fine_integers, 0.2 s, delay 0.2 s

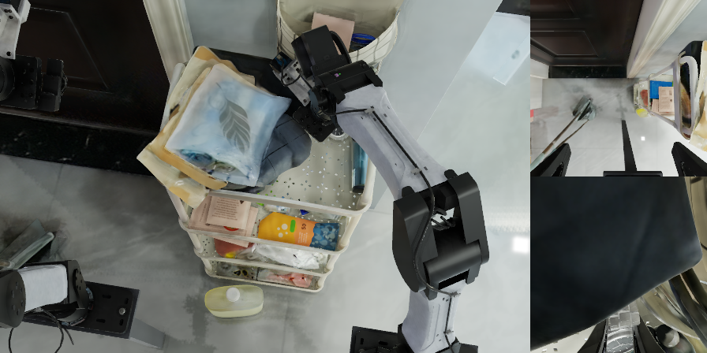R 380 -80 321, 30 4 -95, 79 -58 22, 24. L 268 336 530, 46 1 -89, 1 -100 -1, 95. Camera -78 -53 1299, 32 5 -95, 16 -99 0
37992,-8017,32124,26698,13919,4370,2372,26751,33644,53024,-30446,-87,-7394,9450

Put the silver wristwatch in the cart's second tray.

37992,-8016,32124,26698,13919,4370,1801,26757,33644,53040,-30443,-87,-7406,9460
